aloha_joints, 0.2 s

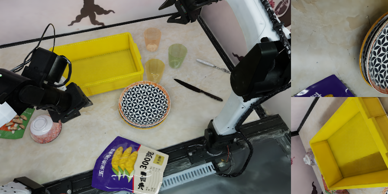R joints -5 95 105 -66 -40 45, 396 -238 304, 47 59 -65, -41 -50 -76, 45. L joints -41 75 68 -61 11 -57, 200 97 177, 17 -36 -92, 24 -89 40, 46. Camera -112 -12 711, 48 -15 -87, -29 -96 0
[-0.707, 1.305, 1.179, -1.071, 0.185, -1.003, 0.50, -0.094, 1.664, 1.825, -1.151, -0.691, 0.794, 0.49]

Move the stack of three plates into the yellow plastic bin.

[-0.762, 1.316, 1.168, -0.926, 0.251, -1.075, 0.49, -0.094, 1.664, 1.825, -1.151, -0.691, 0.794, 0.50]
